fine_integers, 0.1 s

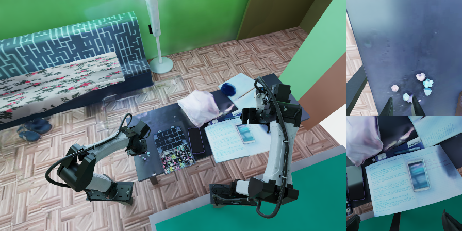R 277 -349 310, 47 1 -88, 2 -100 0, 92. L 202 180 42, 6 -5 -100, 25 -97 6, 19. Camera -142 -20 993, 52 2 -85, 3 -100 -1
27746,-34881,31040,-30413,-281,-7588,9180,20198,17980,4169,30596,3900,846,1913

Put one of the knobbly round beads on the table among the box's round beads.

27754,-34869,31059,-30411,-308,-7602,9180,19474,18515,2890,30918,3965,260,2064
